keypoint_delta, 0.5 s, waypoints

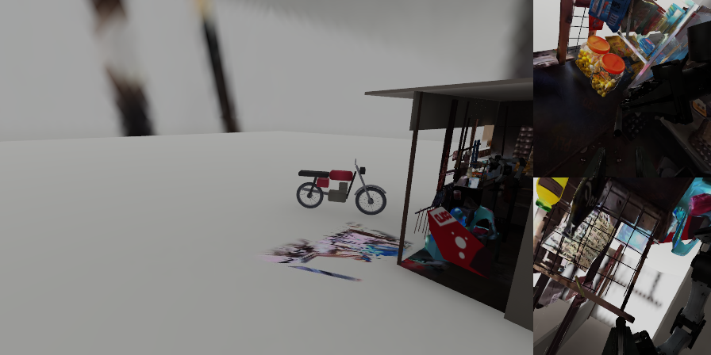R 3541 790 4072, -89 34 -30, 43 46 -78, 6. L 3496 725 3995, 29 46 84, 90 -42 -8, 25. Camera 1053, 0 22 97, 100 0 0

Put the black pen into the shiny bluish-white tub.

R500500500502503496498498505 L511518533495508497503503496
